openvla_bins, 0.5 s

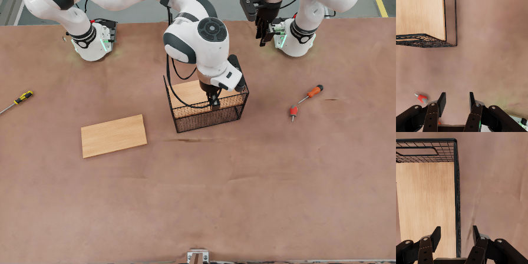R 48 -116 892, 5 36 93, 22 90 -37, 58. L 251 -368 966, 3 48 88, -20 -86 48, 44. Camera 1040, -2 -36 -93

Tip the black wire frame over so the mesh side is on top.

120 103 130 74 132 142 254 128 128 128 128 128 128 126
